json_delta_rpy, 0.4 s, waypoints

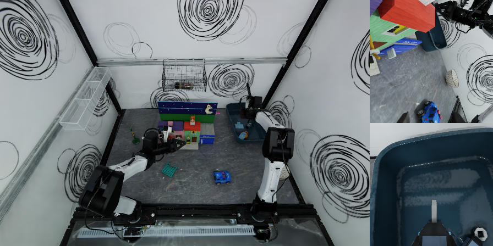R 588 -360 125, 69 -3 -72, -8 -100 -3, 22. L 313 69 179, 39 -88 -26, -31 -39 86, 38. Camera -128 55 890, 64 0 -77, -1 -100 0

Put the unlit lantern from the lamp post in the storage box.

{"right": {"position": {"x": 36.2, "y": -31.3, "z": -53.7}, "rotation": {"roll": -1.7, "pitch": 3.0, "yaw": -3.5}, "grip": 0.00}, "left": {"grip": 0.44}}
